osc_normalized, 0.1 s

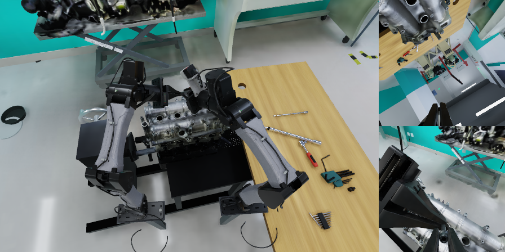R 324 -1 424, 67 61 -42, 68 -74 0, 12. L 341 27 400, 30 -82 -49, 84 -2 55, 5. Camera -148 4 981, 51 -2 -86, -7 -100 -2

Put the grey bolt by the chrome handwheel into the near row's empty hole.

[0.000, 0.000, 0.000, -0.011, 0.000, -0.003, 1.00, 0.000, 0.000, 0.000, 0.000, 0.000, 0.000, 1.00]
